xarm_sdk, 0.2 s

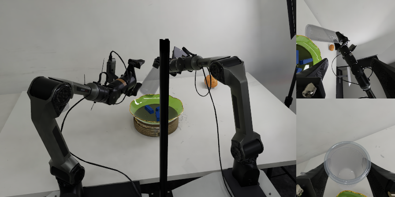R 557 -108 208, 86 30 -42, 5 -85 -52, 71. L 350 21 281, 78 -62 -3, -8 -15 99, 99. Camera -665 126 747, 86 -12 -50, -15 -99 -2
right.set_servo_cartesian([557.0, -108.1, 208.2, -128.8, -48.3, -39.9])
right.set_gripper_position(605)
left.set_servo_cartesian([349.9, 21.2, 281.1, 91.7, -9.4, 51.4])
left.set_gripper_position(847)

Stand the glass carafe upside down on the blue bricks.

right.set_servo_cartesian([538.9, -110.4, 254.1, -107.7, -41.1, -58.4])
right.set_gripper_position(473)
left.set_servo_cartesian([349.9, 21.1, 281.3, 91.7, -9.4, 51.4])
left.set_gripper_position(850)
